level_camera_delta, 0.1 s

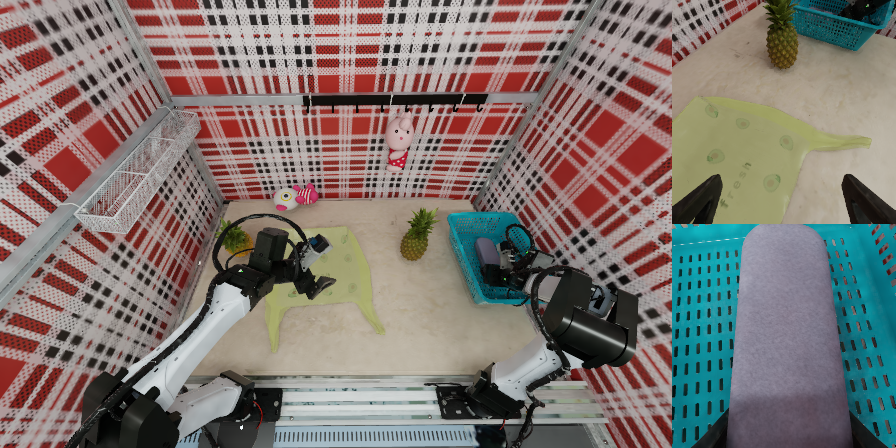R 546 777 431, 7 75 65, 100 0 -10, 60. L -38 590 338, 72 57 39, 48 -1 -88, 92. Camera 795, -1 77 64, 100 1 0

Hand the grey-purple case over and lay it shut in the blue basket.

R498513498499500501460 L500500500500500500501
